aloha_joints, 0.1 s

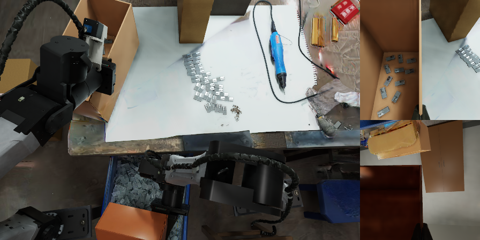R joints 70 120 52 -36 -79 83, -63 1 37, -94 28 -19, -31 -94 14, 3. L joints -33 83 65 -21 -8 -6, 370 96 212, 72 -31 -62, -39 -92 0, 2. Camera 61 -12 727, 27 -9 -96, -12 -99 6
[-0.580, 1.448, 1.140, -0.366, -0.134, -0.110, 0.02, 1.225, 2.094, 0.904, -0.637, -1.373, 1.452, 0.03]

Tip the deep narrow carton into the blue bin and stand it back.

[-0.580, 1.448, 1.140, -0.366, -0.134, -0.110, 0.00, 1.224, 2.096, 0.911, -0.645, -1.388, 1.427, 0.00]
